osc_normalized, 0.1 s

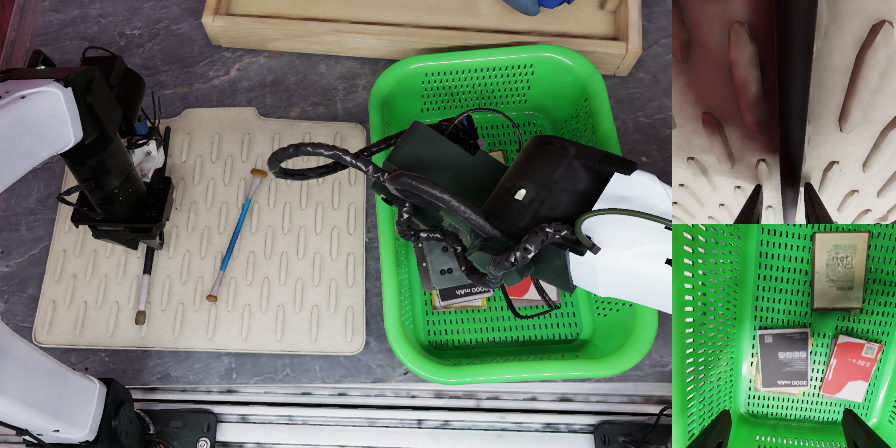R 195 -70 115, 24 1 -97, 20 -98 4, 75. L 236 312 21, -22 4 -97, -1 -100 -4, 29. Camera 7 11 705, 34 9 -94, 3 -100 -8

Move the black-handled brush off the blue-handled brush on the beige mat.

[-0.027, -0.005, -0.070, 0.004, 0.001, 0.011, -0.55, 0.000, -0.005, 0.045, -0.006, -0.001, 0.004, 0.37]
